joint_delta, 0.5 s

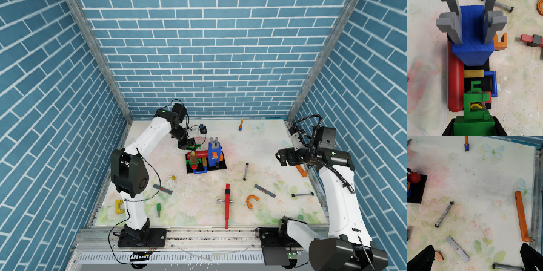R joints -14 61 67 -59 -16 -22, 278 -326 256, 61 11 -78, 21 -98 3, 94. L joints -21 110 105 -70 25 59, 368 88 196, 6 -48 -87, -99 -13 0, 36. Camera -123 35 861, 64 0 -77, 0 -100 -1

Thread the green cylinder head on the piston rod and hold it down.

R494506512478480490501 L500500500500500500464
